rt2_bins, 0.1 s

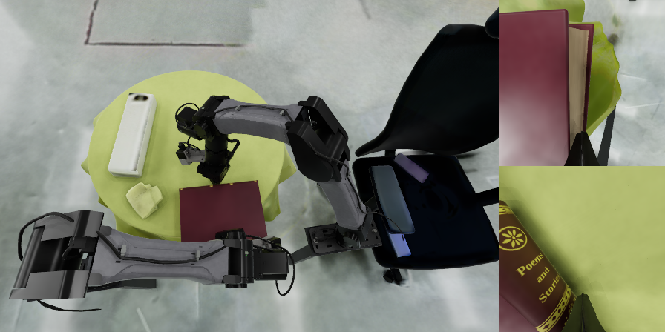R 200 -6 23, -33 7 -94, 81 -49 -32, 0. L 16 -29 33, 37 -4 -93, -93 -4 -36, 0. Camera -87 1 719, 42 -15 -90, -15 -98 9

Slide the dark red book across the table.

0 130 128 128 129 128 128 255 126 128 127 128 128 127 255
